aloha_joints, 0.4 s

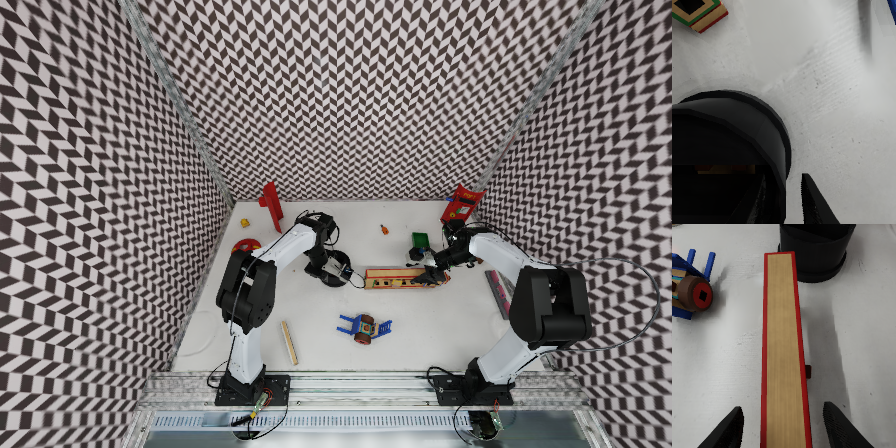R joints 0 102 70 -58 -44 -91, 312 -181 97, -2 70 -72, 100 3 0, 57. L joints -27 115 89 -65 13 93, 318 104 62, -13 -20 -97, -87 49 2, 26. Camera -44 66 797, 63 1 -78, 0 -100 -1
[-0.466, 2.005, 1.560, -1.140, 0.235, 1.625, 0.29, 0.006, 1.784, 1.229, -1.020, -0.770, -1.589, 0.63]

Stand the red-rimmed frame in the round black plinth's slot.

[-0.466, 2.005, 1.560, -1.140, 0.235, 1.625, 0.29, 0.025, 1.795, 1.204, -0.961, -0.770, -1.563, 0.63]
